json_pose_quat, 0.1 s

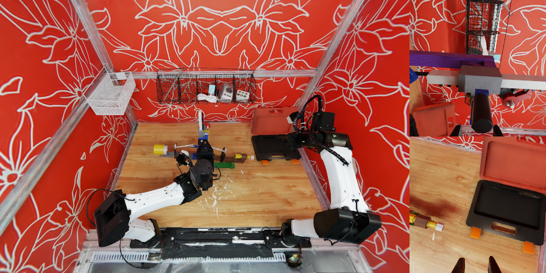R 352 -315 290, 66 19 -73, 28 -96 0, 20. L 312 62 307, 100 -2 0, 0 5 100, 29. Camera -138 59 881, 65 1 -76, 0 -100 -1
{"right": {"position": [0.352, -0.315, 0.290], "rotation": [0.053, -0.920, -0.133, -0.365], "gripper": 0.020}, "left": {"position": [0.312, 0.062, 0.307], "rotation": [0.518, 0.491, 0.509, 0.482], "gripper": 0.029}}

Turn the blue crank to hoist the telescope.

{"left": {"position": [0.316, 0.063, 0.308], "rotation": [0.508, 0.501, 0.494, 0.497], "gripper": 0.030}}
